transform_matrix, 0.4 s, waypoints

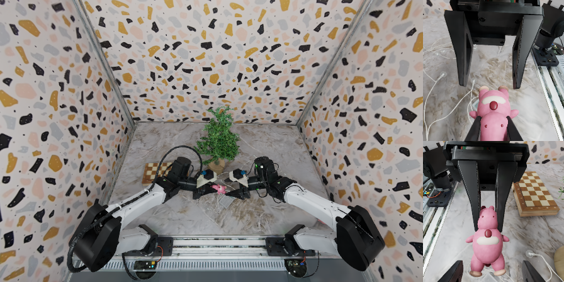R 199 -29 163, 2 91 -42, 100 -2 0, 60. L 193 28 163, 2 -92 -39, -100 -4 4, 18. Camera -130 67 873, 64 -3 -77, 0 -100 4
right matrix: 0.008 1.000 0.018 0.199 0.415 -0.019 0.909 -0.029 0.910 0.000 -0.415 0.163; gripper: 0.060
left matrix: 0.049 -0.999 0.021 0.193 -0.392 -0.038 -0.919 0.028 0.919 0.037 -0.393 0.163; gripper: 0.018

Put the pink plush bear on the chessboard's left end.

right matrix: 0.227 0.919 0.322 0.207 0.493 -0.394 0.776 -0.143 0.840 -0.017 -0.542 0.173; gripper: 0.072
left matrix: 0.187 -0.881 0.434 0.238 -0.328 -0.472 -0.818 0.164 0.926 0.011 -0.377 0.157; gripper: 0.000
